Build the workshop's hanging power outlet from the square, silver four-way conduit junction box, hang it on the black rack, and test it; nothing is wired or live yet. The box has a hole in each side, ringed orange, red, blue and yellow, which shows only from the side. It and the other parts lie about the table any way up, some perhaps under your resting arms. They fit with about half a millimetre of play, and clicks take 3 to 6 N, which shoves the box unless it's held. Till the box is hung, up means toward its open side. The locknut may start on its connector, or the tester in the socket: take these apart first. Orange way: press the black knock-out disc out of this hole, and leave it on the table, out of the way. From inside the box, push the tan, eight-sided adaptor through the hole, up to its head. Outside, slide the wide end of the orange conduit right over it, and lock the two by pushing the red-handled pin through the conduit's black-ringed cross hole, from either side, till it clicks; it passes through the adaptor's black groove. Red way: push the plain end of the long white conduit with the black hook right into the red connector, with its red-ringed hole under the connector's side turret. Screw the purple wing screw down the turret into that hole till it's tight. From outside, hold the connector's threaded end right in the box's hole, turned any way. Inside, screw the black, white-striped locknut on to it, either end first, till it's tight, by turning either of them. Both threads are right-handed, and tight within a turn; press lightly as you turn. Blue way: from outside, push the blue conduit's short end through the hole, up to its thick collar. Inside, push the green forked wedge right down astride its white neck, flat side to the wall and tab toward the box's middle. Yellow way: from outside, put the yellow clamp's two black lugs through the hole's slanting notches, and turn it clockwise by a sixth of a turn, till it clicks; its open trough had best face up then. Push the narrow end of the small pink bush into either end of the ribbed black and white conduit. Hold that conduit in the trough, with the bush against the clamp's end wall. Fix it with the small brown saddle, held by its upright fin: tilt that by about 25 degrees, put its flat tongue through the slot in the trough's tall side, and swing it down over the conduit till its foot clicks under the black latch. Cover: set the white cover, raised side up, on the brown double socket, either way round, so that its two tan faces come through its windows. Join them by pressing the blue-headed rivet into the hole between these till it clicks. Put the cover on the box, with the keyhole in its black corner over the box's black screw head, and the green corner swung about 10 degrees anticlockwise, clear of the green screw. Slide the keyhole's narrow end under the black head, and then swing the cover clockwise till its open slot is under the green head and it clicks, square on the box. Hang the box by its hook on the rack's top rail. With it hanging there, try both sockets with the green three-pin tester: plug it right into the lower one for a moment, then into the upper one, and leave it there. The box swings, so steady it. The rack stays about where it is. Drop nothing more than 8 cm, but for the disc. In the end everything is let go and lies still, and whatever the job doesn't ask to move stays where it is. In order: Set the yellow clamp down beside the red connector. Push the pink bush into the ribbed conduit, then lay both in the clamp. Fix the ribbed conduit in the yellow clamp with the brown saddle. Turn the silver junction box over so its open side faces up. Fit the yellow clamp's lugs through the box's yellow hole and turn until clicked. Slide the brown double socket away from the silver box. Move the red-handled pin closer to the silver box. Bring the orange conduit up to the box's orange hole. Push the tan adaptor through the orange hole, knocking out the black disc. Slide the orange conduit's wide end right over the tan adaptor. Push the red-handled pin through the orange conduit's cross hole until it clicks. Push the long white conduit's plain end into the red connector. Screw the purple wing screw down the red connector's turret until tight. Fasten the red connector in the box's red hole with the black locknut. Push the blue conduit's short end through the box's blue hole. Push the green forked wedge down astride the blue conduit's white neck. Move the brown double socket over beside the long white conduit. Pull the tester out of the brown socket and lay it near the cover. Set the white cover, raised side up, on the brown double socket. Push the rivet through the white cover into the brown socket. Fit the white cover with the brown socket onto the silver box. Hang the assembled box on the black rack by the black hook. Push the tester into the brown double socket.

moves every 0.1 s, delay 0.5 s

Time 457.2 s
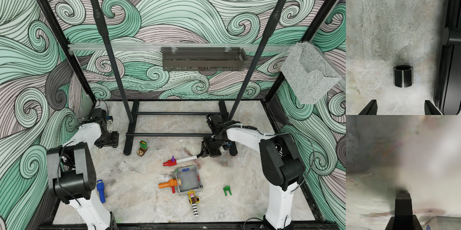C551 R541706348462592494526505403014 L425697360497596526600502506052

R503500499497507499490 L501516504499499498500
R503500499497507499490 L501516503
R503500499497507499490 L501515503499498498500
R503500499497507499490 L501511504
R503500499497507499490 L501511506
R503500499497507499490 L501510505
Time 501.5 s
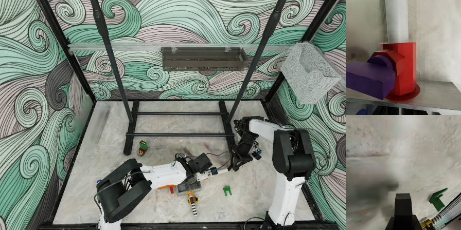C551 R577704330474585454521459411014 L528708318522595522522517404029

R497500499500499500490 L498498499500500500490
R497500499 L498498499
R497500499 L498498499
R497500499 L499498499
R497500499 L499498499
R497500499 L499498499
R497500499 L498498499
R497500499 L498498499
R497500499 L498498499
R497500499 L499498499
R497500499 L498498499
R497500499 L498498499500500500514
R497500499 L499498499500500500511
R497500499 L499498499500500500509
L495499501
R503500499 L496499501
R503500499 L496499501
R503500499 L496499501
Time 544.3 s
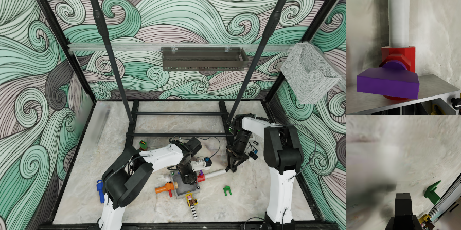C551 R574704329477578442521446419014 L526706316532593482525473407029

L501501502512499503490
L501501502512499503490
L501502503513499503490
L500500500500500500490
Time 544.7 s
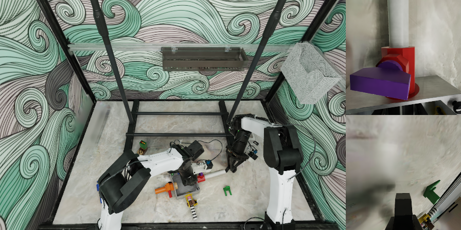C551 R574704329477578441522445419014 L526706315530595491525483405029

L500500500500500500490
hold
hold
hold
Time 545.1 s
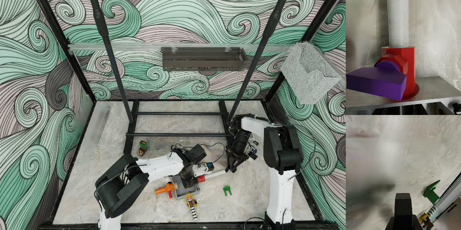C551 R574704329477578441523446419014 L526706315527596500526492404029

L500500501500500500516
L500500500500500500516
L500500500500500500514
L506499505502500497500
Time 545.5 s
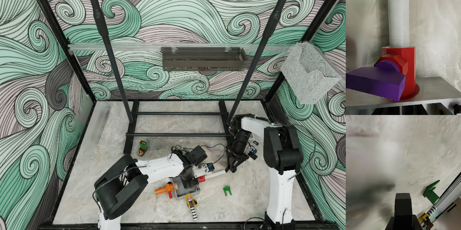C551 R574704329477577441523446419014 L526706315526596501527494404029

R500501502 L510498507503500496500
L510498507503501495500
L510498506503501496500
L508498506502500497500
L505499503
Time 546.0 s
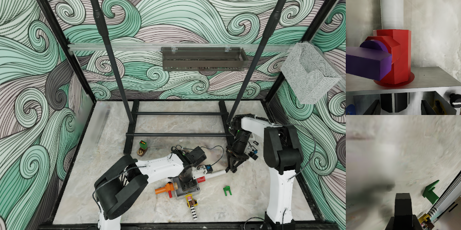C551 R574704328477577441521445419014 L523706312522598498527492404044

L503499502
L499492502
L496484503
L493475502
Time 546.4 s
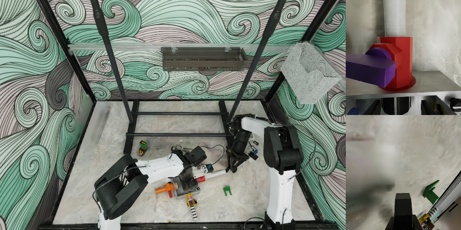C551 R574704328477577441521445419014 L524706314524597500527493404044

L490468500
L482468499499496500500
L475473497498493501500
L464480497496487503500
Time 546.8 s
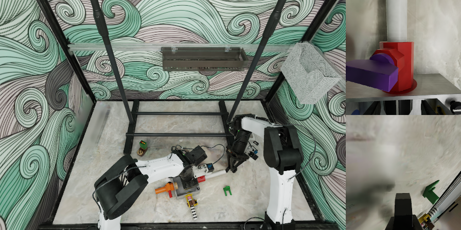C551 R574704328477577441521445419014 L525706314525597501527494404044

L455486494494483504500
L448492492492480506500
L446493490491478506500
R500500500500500500523 L446494491491477506500
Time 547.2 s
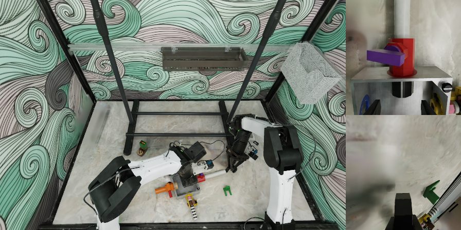C551 R574704329477578441521445419014 L523698315526596502528494404044

R500500500500500500523 L446494490491477506500
R500499499500500500519 L458496490493482505500
R499498497 L458497489492482506500
R498497496 L455498489492481506500
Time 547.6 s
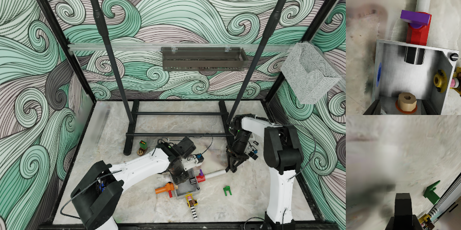C551 R574704329477578442521445419014 L512693316525597503543492410044

R498497496 L459499490493484506500
R499498496 L456499488493483506505
R499498496 L454500488492482506505
R500498496 L460501488493484505500
